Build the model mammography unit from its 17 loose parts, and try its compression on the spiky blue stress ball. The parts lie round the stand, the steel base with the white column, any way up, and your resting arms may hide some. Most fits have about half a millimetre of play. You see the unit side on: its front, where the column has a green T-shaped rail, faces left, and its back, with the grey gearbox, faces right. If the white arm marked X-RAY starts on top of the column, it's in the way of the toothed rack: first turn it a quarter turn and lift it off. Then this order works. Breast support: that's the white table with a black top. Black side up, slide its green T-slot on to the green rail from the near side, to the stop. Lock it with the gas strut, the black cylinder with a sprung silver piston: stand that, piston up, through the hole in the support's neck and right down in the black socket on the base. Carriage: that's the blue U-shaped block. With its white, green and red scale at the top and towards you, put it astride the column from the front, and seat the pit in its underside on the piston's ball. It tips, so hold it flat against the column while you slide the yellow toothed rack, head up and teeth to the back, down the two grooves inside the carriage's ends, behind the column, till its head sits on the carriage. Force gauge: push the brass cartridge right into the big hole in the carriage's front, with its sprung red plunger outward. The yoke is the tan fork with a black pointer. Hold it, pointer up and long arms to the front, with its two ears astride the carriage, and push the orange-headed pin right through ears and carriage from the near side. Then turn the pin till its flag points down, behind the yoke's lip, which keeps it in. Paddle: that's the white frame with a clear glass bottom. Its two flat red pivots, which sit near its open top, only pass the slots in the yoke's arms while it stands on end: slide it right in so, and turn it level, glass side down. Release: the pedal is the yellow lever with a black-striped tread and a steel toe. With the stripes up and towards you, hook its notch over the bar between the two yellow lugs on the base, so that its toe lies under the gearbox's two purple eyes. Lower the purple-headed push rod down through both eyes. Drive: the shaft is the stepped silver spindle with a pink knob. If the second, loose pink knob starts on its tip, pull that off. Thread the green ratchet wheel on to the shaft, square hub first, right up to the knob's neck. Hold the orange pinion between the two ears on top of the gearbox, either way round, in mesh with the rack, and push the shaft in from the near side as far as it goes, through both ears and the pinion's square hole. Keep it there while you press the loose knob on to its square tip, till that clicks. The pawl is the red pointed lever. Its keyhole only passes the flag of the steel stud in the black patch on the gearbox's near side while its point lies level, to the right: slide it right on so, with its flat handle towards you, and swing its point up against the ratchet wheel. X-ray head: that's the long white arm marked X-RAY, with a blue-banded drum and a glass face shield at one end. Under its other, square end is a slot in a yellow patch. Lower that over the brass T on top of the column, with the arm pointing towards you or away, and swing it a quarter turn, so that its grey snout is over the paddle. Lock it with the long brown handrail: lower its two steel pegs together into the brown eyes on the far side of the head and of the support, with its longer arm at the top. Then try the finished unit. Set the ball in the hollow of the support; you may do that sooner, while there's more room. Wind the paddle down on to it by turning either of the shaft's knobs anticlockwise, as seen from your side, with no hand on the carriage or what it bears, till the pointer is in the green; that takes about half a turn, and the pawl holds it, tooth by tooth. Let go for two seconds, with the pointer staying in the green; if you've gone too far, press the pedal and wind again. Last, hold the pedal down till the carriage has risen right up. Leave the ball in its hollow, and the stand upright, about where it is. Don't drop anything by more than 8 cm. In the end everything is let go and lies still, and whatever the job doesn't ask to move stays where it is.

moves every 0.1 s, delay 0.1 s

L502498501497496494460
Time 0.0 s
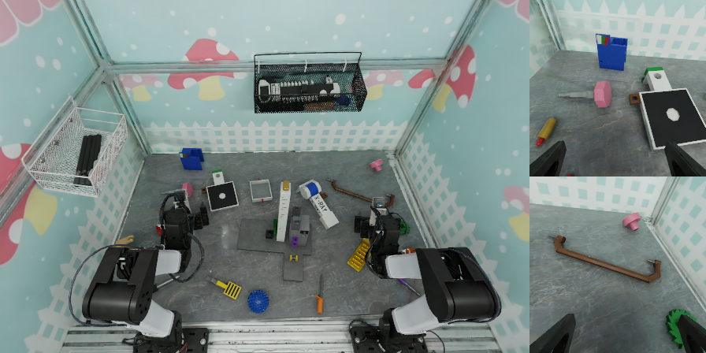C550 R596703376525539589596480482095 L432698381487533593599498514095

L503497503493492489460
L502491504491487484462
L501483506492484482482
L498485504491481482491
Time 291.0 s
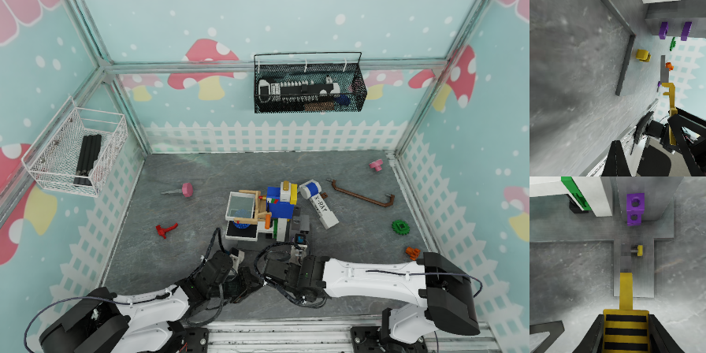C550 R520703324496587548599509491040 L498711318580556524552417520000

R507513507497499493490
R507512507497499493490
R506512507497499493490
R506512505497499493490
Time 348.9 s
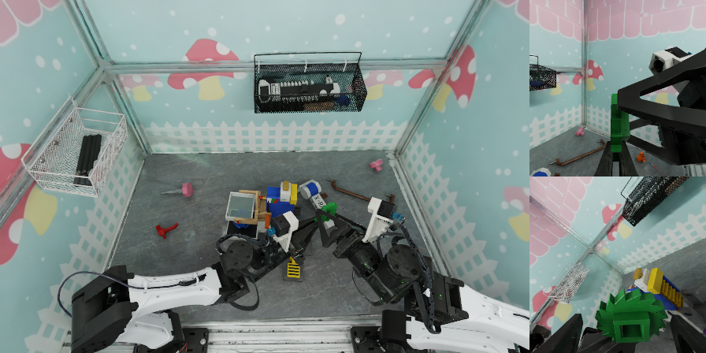C550 R534630331450504587560573531081 L530634329581469550551494414008

L501499497
L501499498
L500499498
R499502500 L500498498
R499502500 L501499498
R500502500 L500498498
R500503500
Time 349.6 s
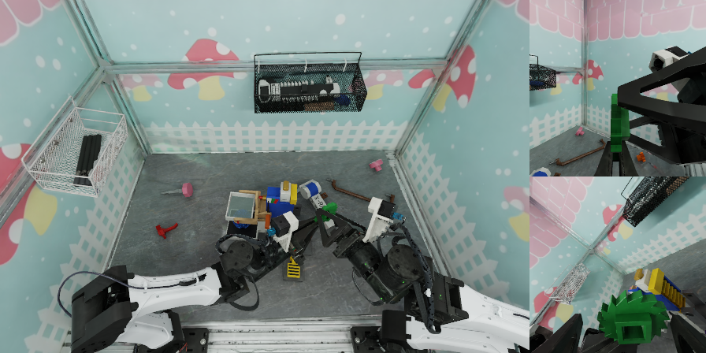C550 R534630331450503587559574531081 L530634329581469550551495414008

R500503500
R500503500
R500503500
R500503500
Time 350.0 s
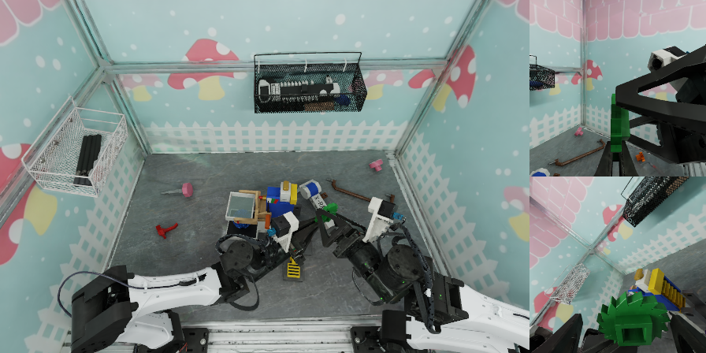C550 R534630331450503587559574531081 L530634329581469549550495414008

R500502500
hold
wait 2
R499502500498495498500 L498498502504504502492
R498502500495491497500 L496497504508507503492
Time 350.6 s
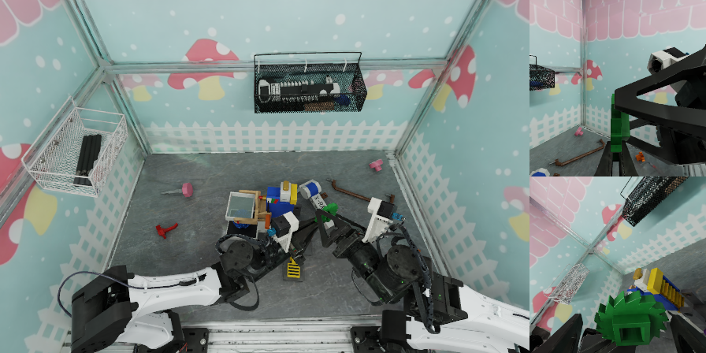C550 R534630331450504587560574531082 L530634329582469549550495413008

R497503500492488495500 L496498505510510505492
R495498497491485496500 L499499501511513506492
R493496494490483496500 L502500497512515507492
R491500493489481494500 L503499495512516507492
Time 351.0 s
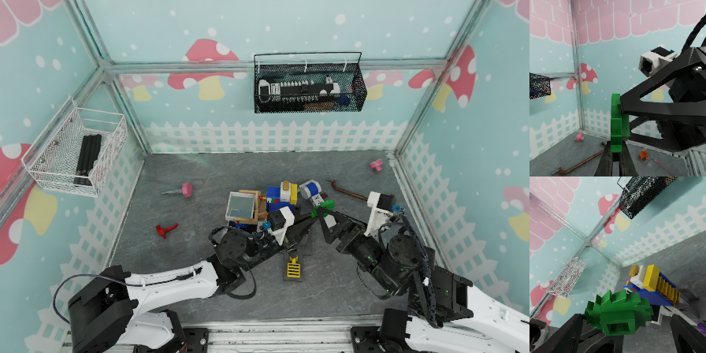C550 R535631333445511583561574530082 L528633332586468540543505410008

R489504492488481493500 L504498496513516507492
R489505491488480493500 L505497497513517507492
R489504490488480493500 L506497498513517507492
R491502490488480493500 L506500499512516507492
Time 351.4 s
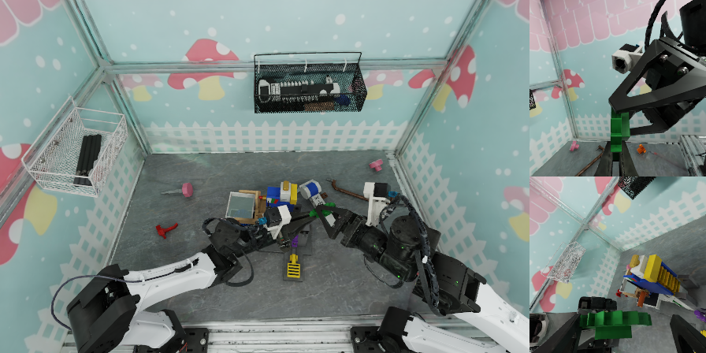C550 R534631334436523574561574529082 L527633332592470523530518406008

R491502489488480493500 L506500498512516507492
R492502488489480493500 L505500499512516508492
R493502488489479494500 L505500500512516508492
R494501487489479494500 L504500500511515508492
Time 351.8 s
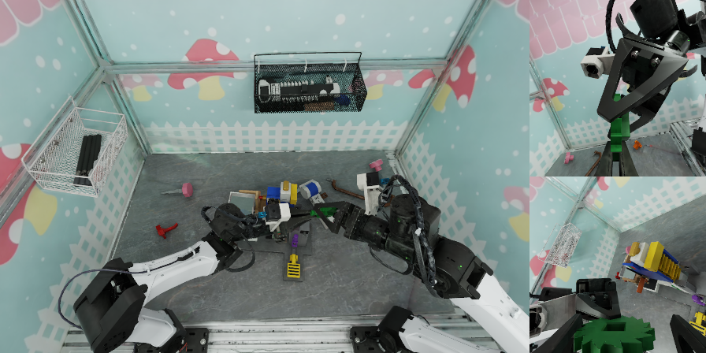C550 R533632335429535561561574528082 L528632332596474505514531406008

R494501487489480494500 L504501500511515508492
R494501486489480494500 L504502500511515508492
R496501486489480494500 L504502501511515508492
R497501486489481494500 L504503502511515508492
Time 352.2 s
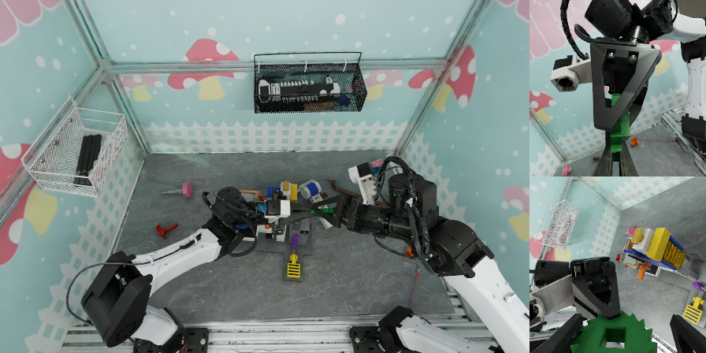C550 R532632335424545546561574529082 L528631332597481489498543410008

R498501486493485496500 L503504502507511506492
R498501485496489498500 L502505501503507504492
R500500486498493499500 L502505501500504503492
R501497489499495500500 L502502504
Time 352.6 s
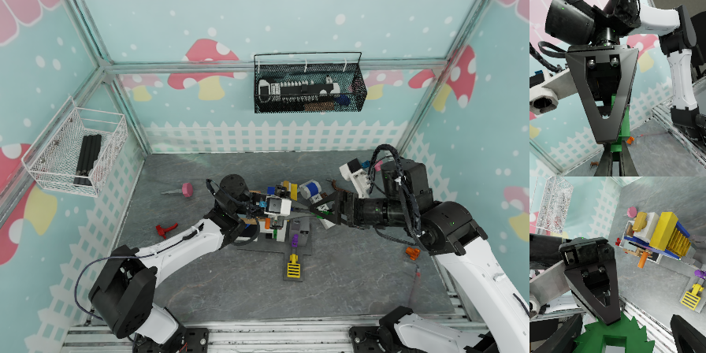C550 R531634335421552533561573529082 L529632332596487477486550415008

R502496492500496500500 L503501506
R501495493500497500500 L503500507
R501495495 L502500507
R500495497 L501501505
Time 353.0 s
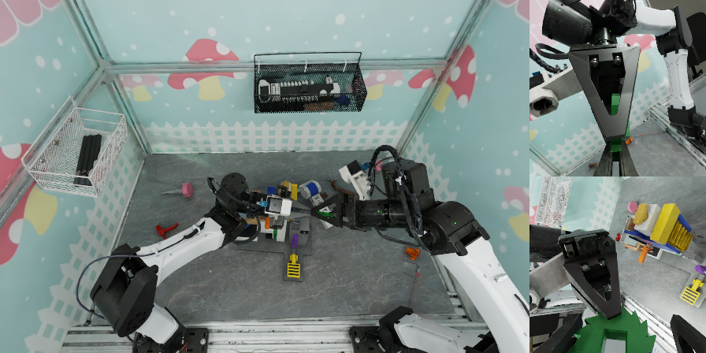C550 R531634333421553531561573530082 L529631332596487475484550415008

R499497499 L501502504
R499498500 L501502502
L501501502
hold
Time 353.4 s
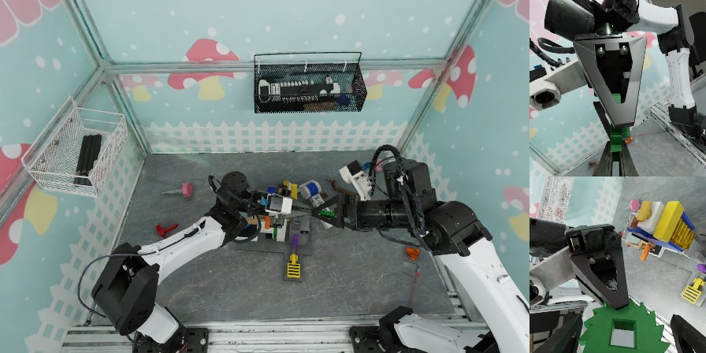C550 R531633332421553530560573531082 L529632333596488475484550415008

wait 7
R501498501
R502498500501501500500
R503496500
R504495500501502500500
R504496500
R503499500
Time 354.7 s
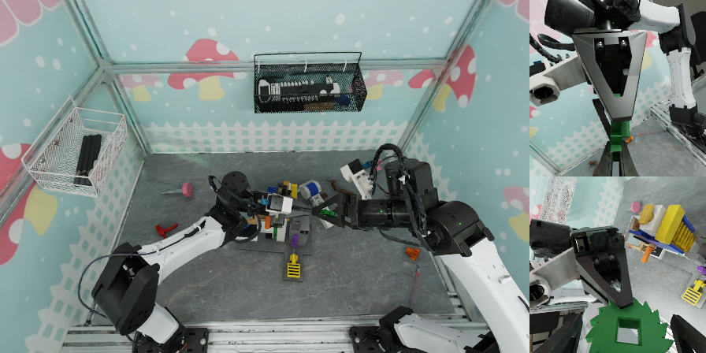C550 R531632332420552531560573532082 L529632333596488476485549414008

R503501500
R503501500
R503501500
R503501500
R503501500
R502501500
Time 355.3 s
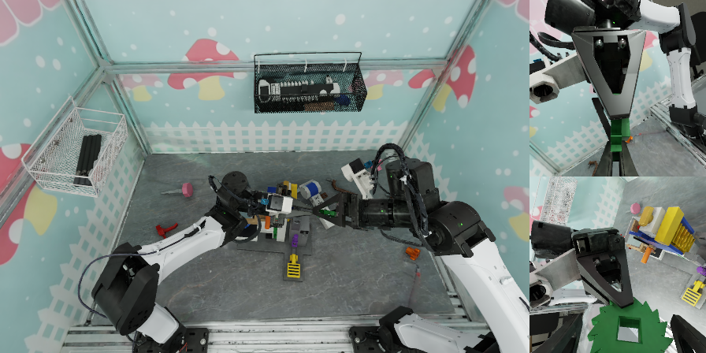C550 R532631332421552532560573531082 L529632333596488476485549414008

hold
hold
R500501499500500500460
R500500499500500500460
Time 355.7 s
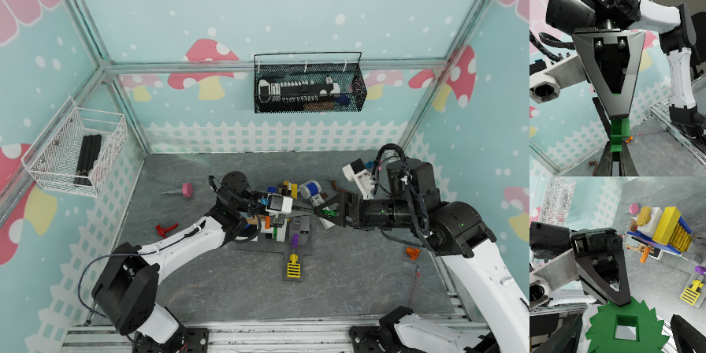C550 R532632332421552532561573531072 L529632333596488476485549414008

R500500499500500500460
R500500499500500500460
R500500499500500500460
R500500499500500500460
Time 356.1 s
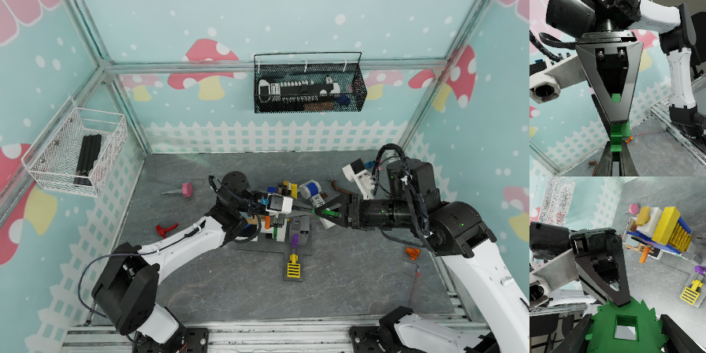C550 R532632332421552532561573531062 L529632333596488476485549414008

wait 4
L500500499500500500514
L500500500500500500514
L500500500500500500511
hold
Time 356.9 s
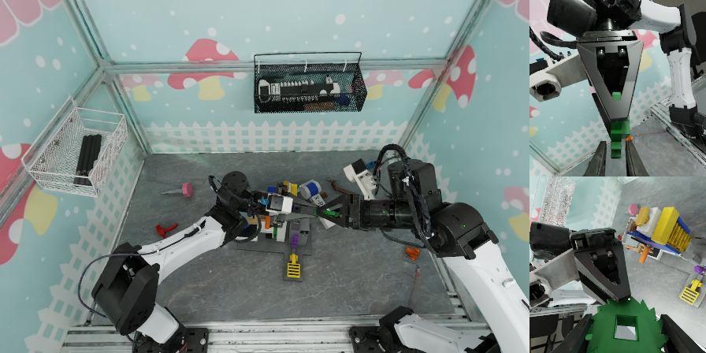C550 R533631332421552533561573530062 L529632333596488476485549414021

R498502502
R498502502
R498502503
R498502502
R499501501
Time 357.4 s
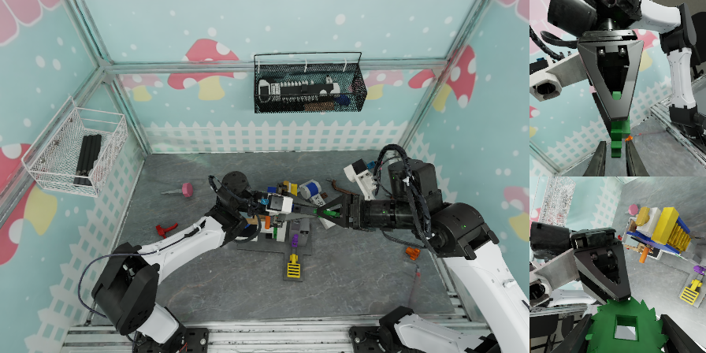C550 R533632332421552533561573530062 L529632333596488476485549414021

hold
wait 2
L485502504
L471503509500499500500
L465502518495495501540
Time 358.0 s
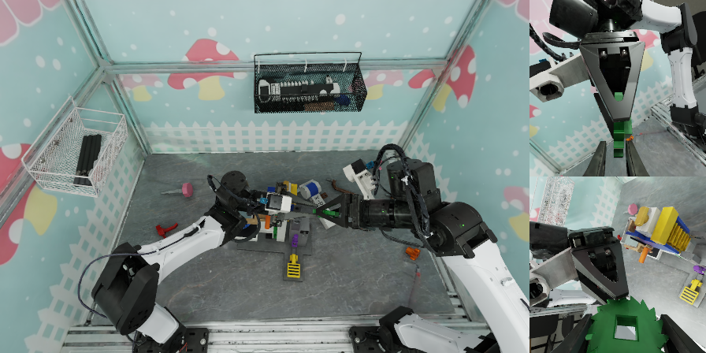C550 R533632332421553533561573530062 L528632335597488477486549414021

L466499522490491502540
L476493522486489503530
L483493524483486504510
L488496528480483505505
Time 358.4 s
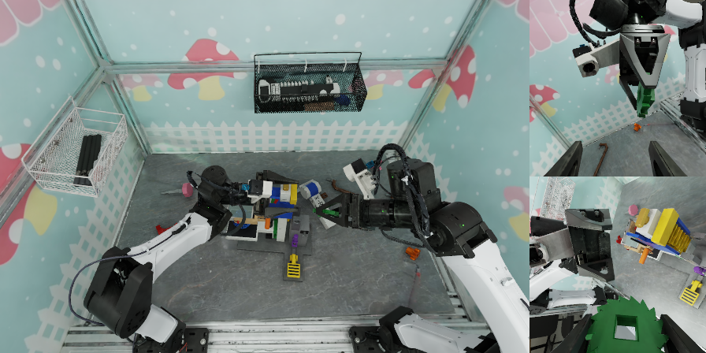C550 R532632332421552533561573530062 L518631344599487490496542410067

L488496533478480505500
L486497535478479505500
L484499535477478506500
L482502533477477506500
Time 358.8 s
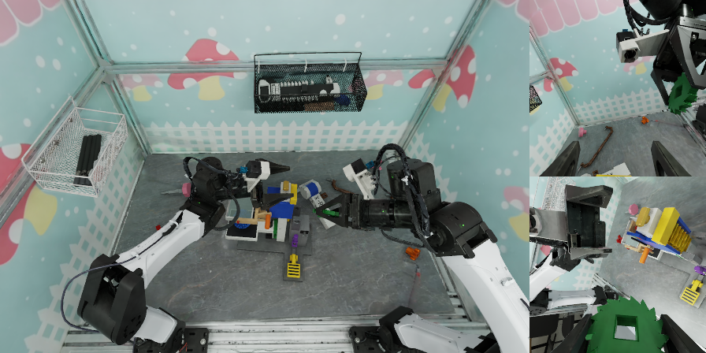C550 R532632332421552532561573530062 L514629355599491511513525404069

L481505531477477506500
L479507529477477505500
L478509529477476505500
L477510527476476504500
